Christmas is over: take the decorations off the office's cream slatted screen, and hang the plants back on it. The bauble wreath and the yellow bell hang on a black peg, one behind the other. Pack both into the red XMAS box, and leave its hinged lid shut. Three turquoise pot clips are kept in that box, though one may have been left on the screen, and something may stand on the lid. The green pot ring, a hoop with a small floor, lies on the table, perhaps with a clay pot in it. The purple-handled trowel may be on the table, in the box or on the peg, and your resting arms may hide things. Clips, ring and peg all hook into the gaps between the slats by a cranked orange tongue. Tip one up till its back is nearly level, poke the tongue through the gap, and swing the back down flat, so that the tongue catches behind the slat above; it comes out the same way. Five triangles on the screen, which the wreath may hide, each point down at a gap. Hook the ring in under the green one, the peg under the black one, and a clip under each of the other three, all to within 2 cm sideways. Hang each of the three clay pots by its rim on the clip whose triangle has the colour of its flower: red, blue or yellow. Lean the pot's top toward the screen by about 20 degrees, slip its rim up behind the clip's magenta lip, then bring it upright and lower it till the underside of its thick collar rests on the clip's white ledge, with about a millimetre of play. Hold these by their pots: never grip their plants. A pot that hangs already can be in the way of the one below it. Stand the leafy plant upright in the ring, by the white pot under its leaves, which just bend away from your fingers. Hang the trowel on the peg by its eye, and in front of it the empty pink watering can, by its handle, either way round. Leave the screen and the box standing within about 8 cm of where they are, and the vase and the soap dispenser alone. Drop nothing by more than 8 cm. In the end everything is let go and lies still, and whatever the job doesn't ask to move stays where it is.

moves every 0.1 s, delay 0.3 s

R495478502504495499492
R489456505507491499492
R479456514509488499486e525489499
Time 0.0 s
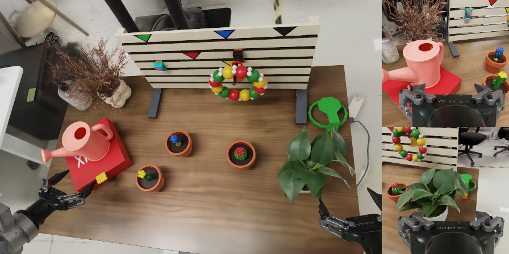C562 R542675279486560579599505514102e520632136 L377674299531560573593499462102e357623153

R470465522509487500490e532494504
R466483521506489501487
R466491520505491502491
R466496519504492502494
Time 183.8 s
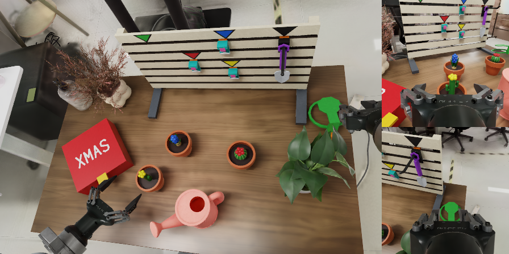C562 R550649318496576565600500505039e591581188 L411682291554538575582498442099e310583234

L499509495
L499507496499501502500
L499506496
L499506496
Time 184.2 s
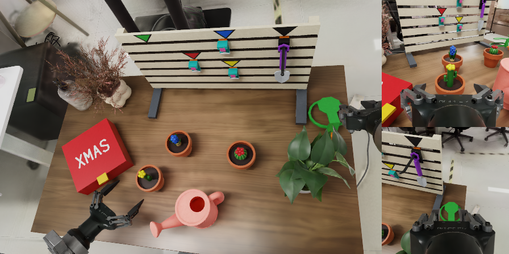C562 R550649318496576565600500505039e591581188 L410686289554540574581499441099e311585237

L499506496
L499506496499501501500
L499504497
L499502499
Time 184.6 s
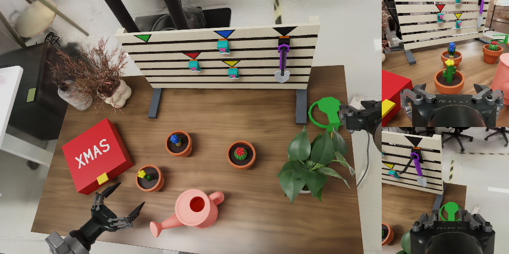C562 R550649318496576565600500505039e591581188 L410689288554542573580499440099e311586238

hold
hold
hold
L507506509
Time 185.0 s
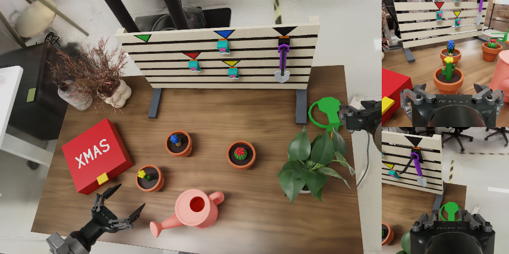C562 R550649318496576565600500505039e591581188 L410690287555543572580499440099e311587239

L514512518
L518510523
L513509519
L510507515
L505504509
L505503508
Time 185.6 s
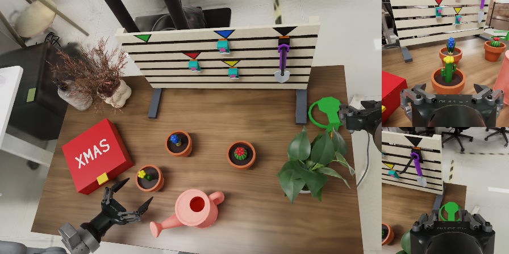C562 R550649318496576565600500505039e591581188 L415695293555543572580499440099e314592246

L505504509
L506502510
L504502508e501506500
L504502506e500506498
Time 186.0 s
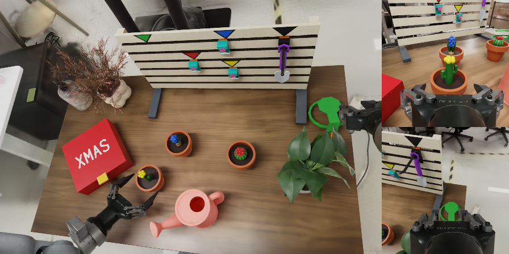C562 R550649318496576565600500505039e591581188 L417697296555543572580499440099e315596251

L503503504
L504503504
L504502504
L503502503
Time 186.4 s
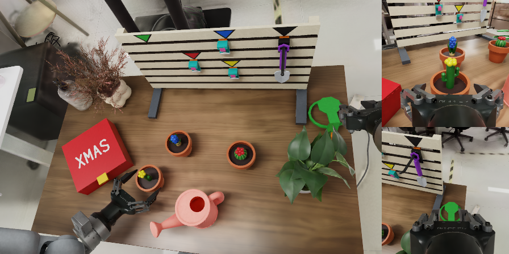C562 R550649318496576565600500505039e591581188 L419698299555543572580500440099e316598252

L502501502500500500460
L501500502501500500460
L501499501501500500460
L501499501500500500460
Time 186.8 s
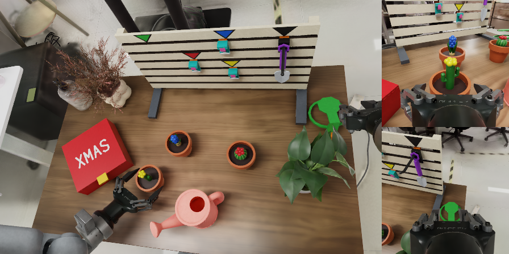C562 R550649318496576565600500505039e591581188 L420699300555543572580499440095e317599253

L500499501500499500460
L500499500500500500460
hold
hold
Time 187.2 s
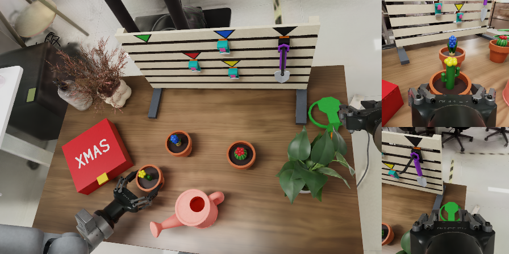C562 R550649318496576565600500505039e591581188 L420699301554543572580500440082e317599253

hold
hold
L501478500
L501456501
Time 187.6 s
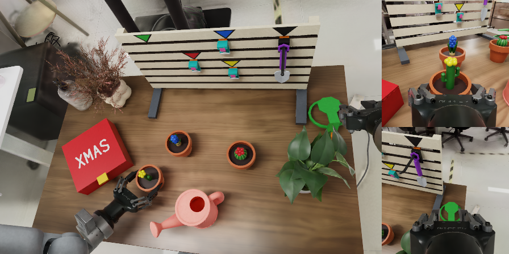C562 R550649318496576565600500505039e591581188 L420699301555543572580500440082e317598252

L518449503499498497490
L535455504497498495490
L542465503497500494490
L538474504497500495490
L535481503497500497490
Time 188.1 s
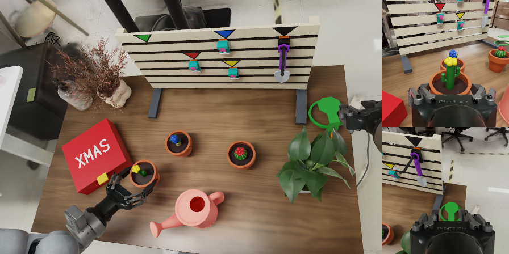C562 R550649318496576565600500505039e591581188 L423686301553545572581499441082e314592247

L536482505498500497490
L537484506497500497490
L536486507497500497490e517520524
L536487511498499498490e520521526
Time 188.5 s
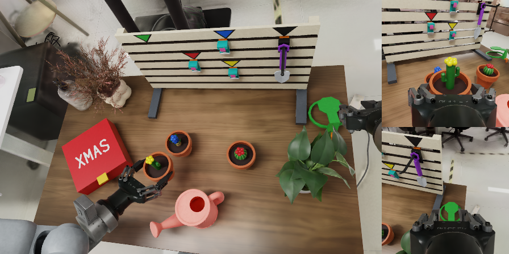C562 R550649318496576565600500505039e591581188 L437677303555546570581492442082e317596254

L535492513497498499490
L534493514497499500490
L528495522497498501490
L525497528497497502490
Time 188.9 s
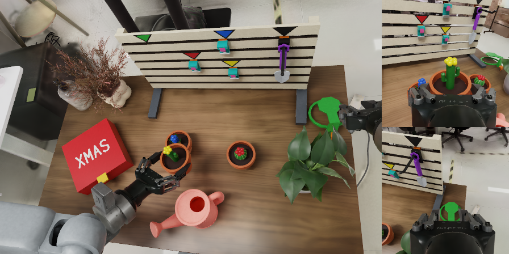C562 R550649318496576565600500505039e591581188 L451674306555548569582486444082e325603265

L523498532498496503490
L521499534498496504490
L518502535497496504490
L516501537498495504490
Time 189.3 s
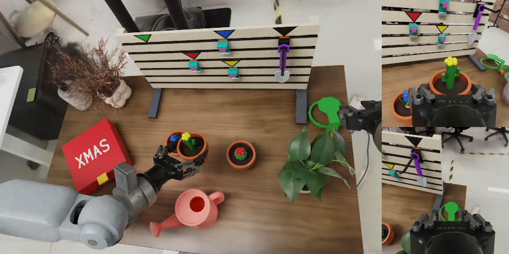C562 R550649318496576565600500505039e591581188 L462673314551554567584485448082e336608278

L516503537497495505490
L518504536496496504490e528506516
L517504536496495504490e527507513
L517509533495494504490
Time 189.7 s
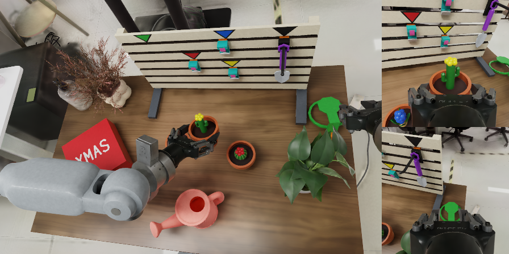C562 R550649318496576565600500505039e591581188 L468675325545560566587487453082e346610286

L520511531494495504490
L518508531495495504490
L511503523497496502490
L509503518497497502490
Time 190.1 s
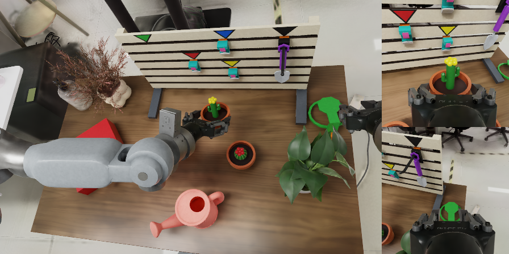C562 R550649318496576565600500505039e591581188 L477679338536569562591489460082e359612293

L509505516496498503490
L511502517497498502490
L506502515498497501490
L505502512499498501490
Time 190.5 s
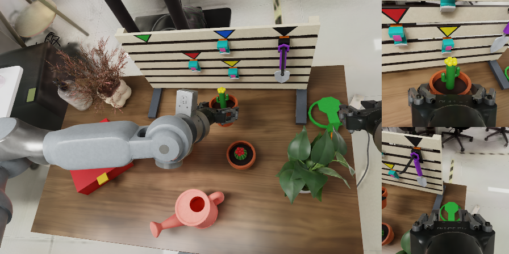C562 R550649318496576565600500505039e591581188 L482683345531575559593490464082e368612297

L505501509499498501490
L505500508
L504499508499499501490
L503500508
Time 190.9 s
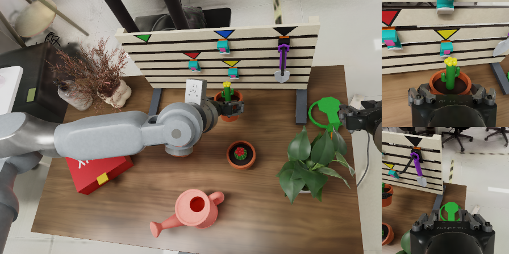C562 R550649318496576565600500505039e591581188 L485684349528578557594491467082e374612299

L504498508499499500490
L504500506499499500490
L504498505
L502498503
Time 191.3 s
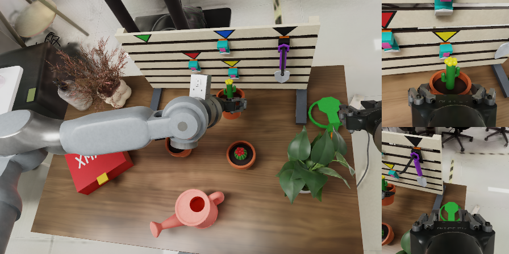C562 R550649318496576565600500505039e591581188 L486685351526579555594492468082e376612300

L501498503
L501497502
L501498502
hold
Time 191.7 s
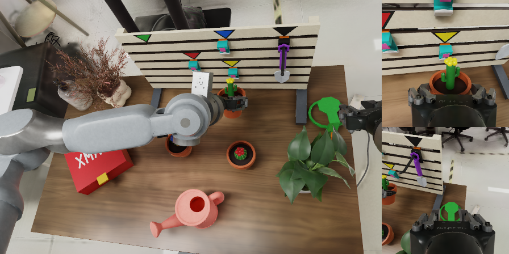C562 R550649318496576565600500505039e591581188 L487685352525579555595492469082e378612300

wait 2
L501499505
L503499510
L503499514
L502499514
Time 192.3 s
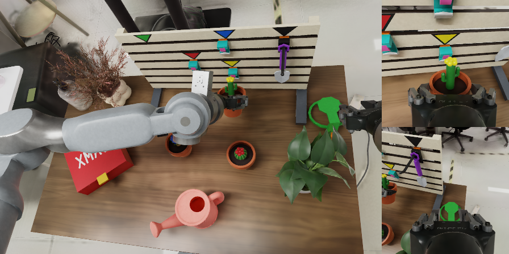C562 R550649318496576565600500505039e591581188 L487685353526579555594491468082e378612300

L500499509
L500499506
L501499505
L501497506
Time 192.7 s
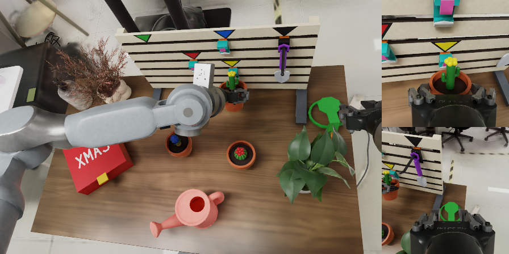C562 R550649318496576565600500505039e591581188 L488684357526579555594491468082e379611301

L500496506
L501497504502499500490
L501497503505499500490
L500499501508500499490
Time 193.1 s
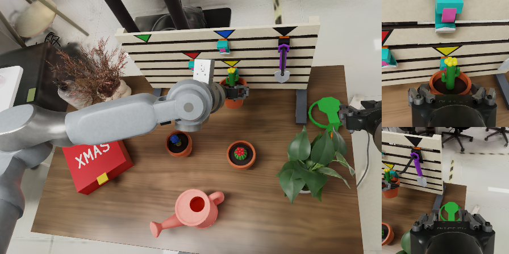C562 R550649318496576565600500505039e591581188 L488684360526579555595491468082e380611301

L498500500510500498490
L498501500510500498490
L498501499510500499490
L498502499510500498490
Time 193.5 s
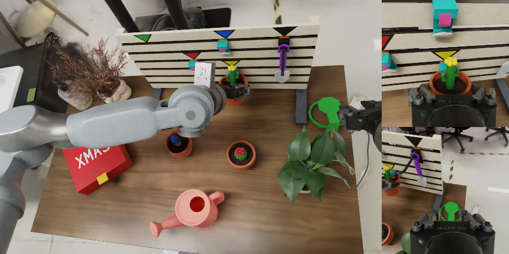C562 R550649318496576565600500505039e591581188 L489682361526574562595493468082e380611301

L498503499510500498490
L498505499510500499490
L498505498510500499490
L498504498506500499490
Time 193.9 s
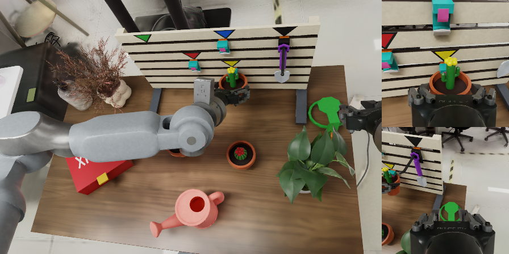C562 R550649318496576565600500505039e591581188 L489682361528563573594495467082e378614300

L499504497
L499501499
L499502498
L499502498
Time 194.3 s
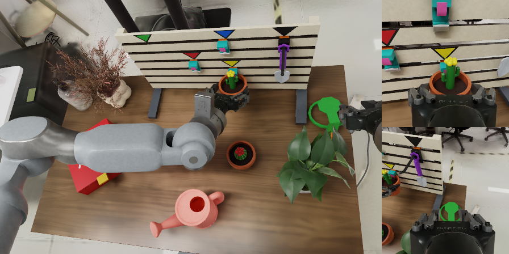C562 R550649318496576565600500505039e591581188 L489682361529554579594498467082e378617298

L499502498
L499502499
hold
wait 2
L499500499
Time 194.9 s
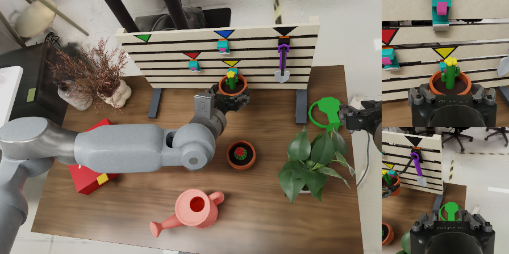C562 R550649318496576565600500505039e591581188 L489683361529554579594498467082e378617298

hold
L500502499501500500490
L501504500
L500505500503500499490
L500503501505500499490
L500505499
hold
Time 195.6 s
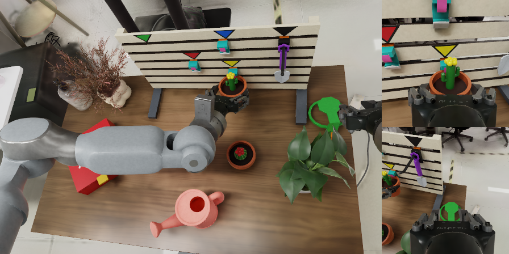C562 R550649318496576565600500505039e591581188 L488684360529553579594498467082e378618298

hold
hold
hold
L500501500500500500521
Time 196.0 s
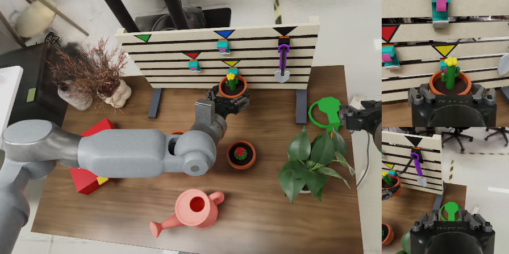C562 R550649318496576565600500505039e591581188 L489684361530549582594499467082e379619298

L499501500500500500521
L499501500500500500519
L500501499500500500507
hold
hold
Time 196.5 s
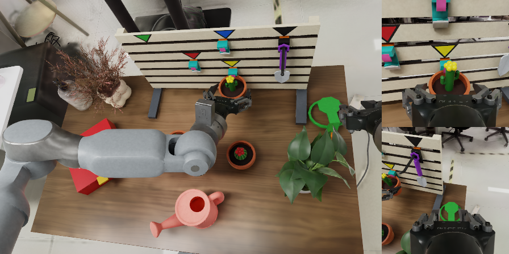C562 R550649318496576565600500505039e591581188 L489684361530549582594499467098e379619298

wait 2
L495493488
L490486476
L492484472
L497483470499503499500
L497483467499504499500
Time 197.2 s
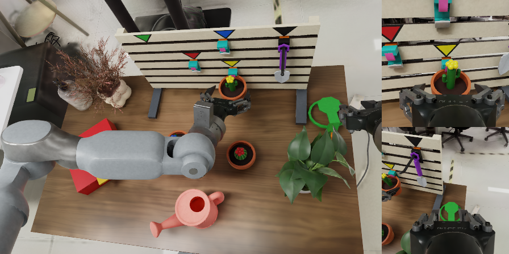C562 R550649318496576565600500505039e591581188 L487683358529549582595499468102e377619297

L497484466499505500500
L501488464498507500500
L503490463497507500500
L503491462497508500500e489502495
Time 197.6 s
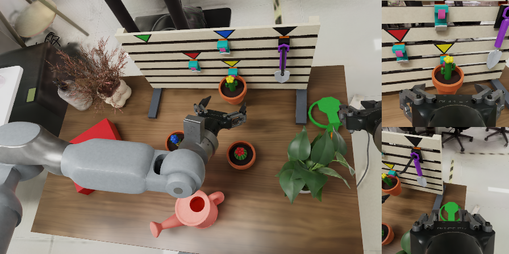C562 R550649318496576565600500505039e591581188 L484677346532550581593498465102e372617297

L503493474498506499500e491503496
L501496474498505499500
L502497467498507500500
L502498460497508501500
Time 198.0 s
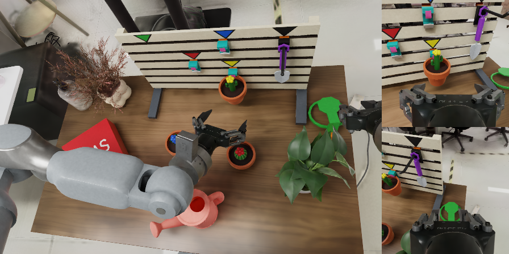C562 R550649318496576565600500505039e591581188 L485674333538553576590497457102e369617296

L501498473498505501500
L498504475497506501500
L495512470497507503500
L495514466497507503500
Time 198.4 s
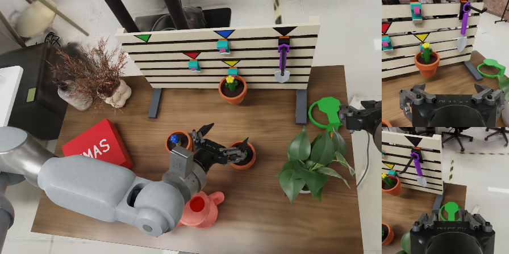C562 R550649318496576565600500505039e591581188 L486673320545555570586496449102e366617294

L498508476498505502500e494506495
L496511485498504502500e492505494
L495513490499504502500
L494514491499504503500
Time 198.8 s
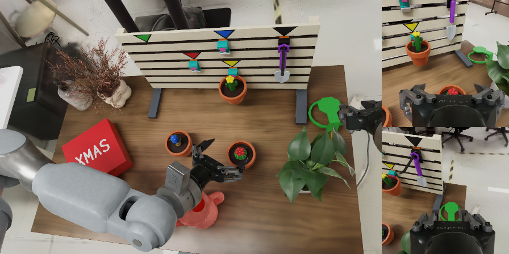C562 R550649318496576565600500505039e591581188 L485677309549559564581496442102e363617293

L495512492499503503500
L496509494499502502500
L497508495
L497506497500501502500
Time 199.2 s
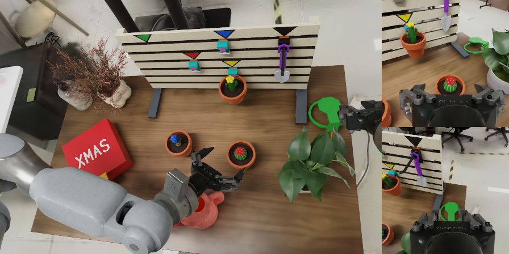C562 R550649318496576565600500505039e591581188 L483682305550562560578498437102e361618292

L497506497
L498505498500501501500
L498505498499502501500
L498506498
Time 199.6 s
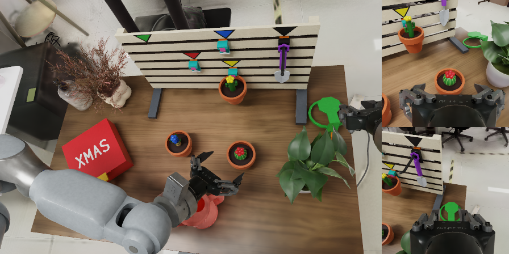C562 R550649318496576565600500505039e591581188 L482685303550563559577499436102e361619291

L498503500
hold
hold
hold
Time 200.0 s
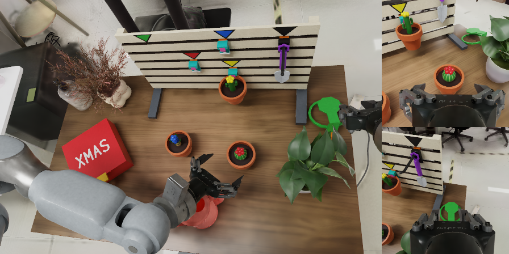C562 R550649318496576565600500505039e591581188 L481687302550565557576499435102e360619291

hold
L507509507
L513518513
L509514511
L508512512
L511512511
L510512513
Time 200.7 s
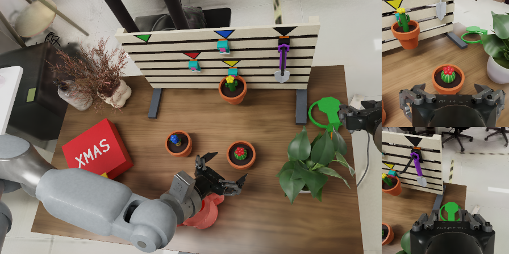C562 R550649318496576565600500505039e591581188 L484691304550565557575499434102e362620292

L505506508
L504505507
L506506506
L506506506
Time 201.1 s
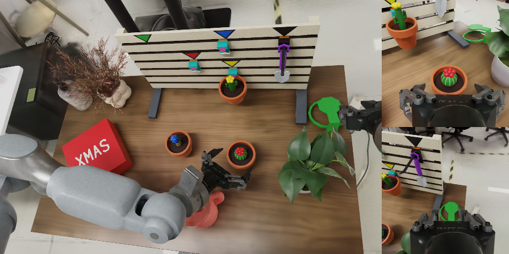C562 R550649318496576565600500505039e591581188 L487696308550565557575499434102e365621292

L505505505
L504504504
L504503504
L504503504
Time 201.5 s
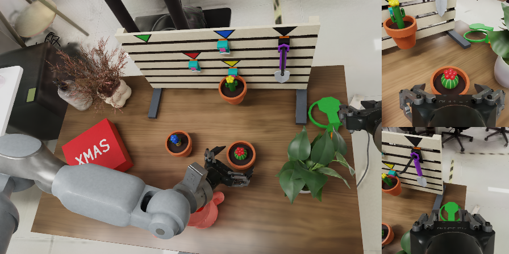C562 R550649318496576565600500505039e591581188 L489698310550565557576499434102e367622292

L504503504
L503502503
L502501502500500500460
L501500501500500500460
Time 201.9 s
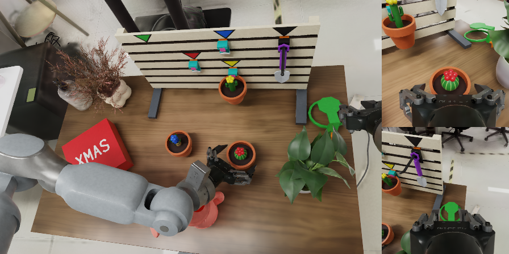C562 R550649318496576565600500505039e591581188 L490700312550565557576499434102e368623293

L501500500500500500460
L501500500500500500460
L501499500500500500460
L501499500500500500460
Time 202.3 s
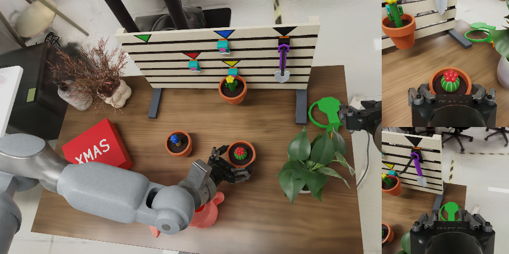C562 R550649318496576565600500505039e591581188 L491700313550565558576500435082e369623293

L501478500
L501457500
L496453513498496501490
L488464521494492503490
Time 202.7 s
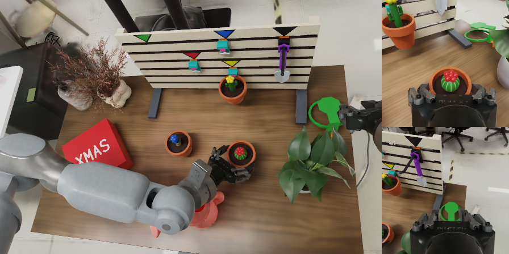C562 R550649318496576565600500505039e591581188 L491700312550565558576500435082e369623293

L482476529493490504490
L482482532494490503490
L485489528496492503490
L483489529496492503490
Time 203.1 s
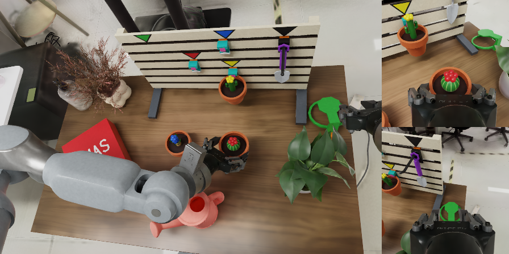C562 R550649318496576565600500505039e591581188 L487688315543571556580499440082e367616295

L481489530494491503490
L481487532496491503490
L481487532496491503490
L480489531494490504490
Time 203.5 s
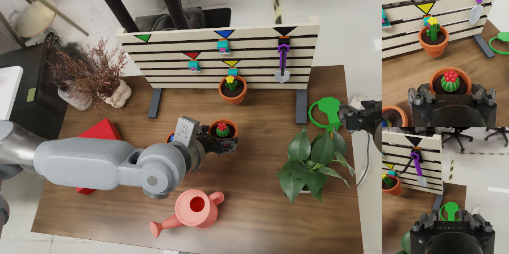C562 R550649318496576565600500505039e591581188 L479684326532579552587497451082e365611296

L481488533496491503490
L483487533496491503490
L481489531494491503490e502478507
L484488532496491502490e503475507
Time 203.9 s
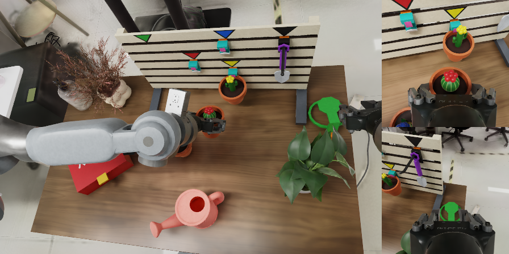C562 R550649318496576565600500505039e591581188 L471682335522585548592498461082e364607297

L489491523498494502490
L492495516498496502490
L493495515497496501490
L493493517498495501490e504482504
